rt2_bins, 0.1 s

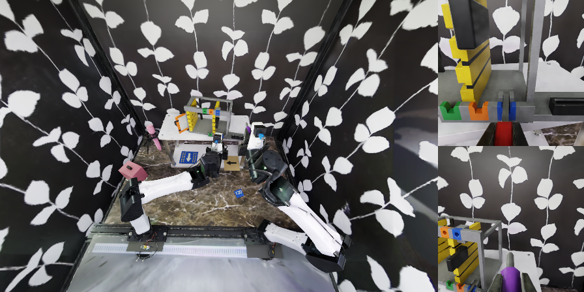R 275 -171 518, 99 10 14, 10 -100 0, 18. L 360 -64 365, 99 -17 2, -17 -99 2, 14. Camera -125 -57 908, 64 0 -77, 2 -100 2

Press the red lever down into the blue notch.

0 128 128 128 128 128 128 255 128 128 130 127 127 128 216
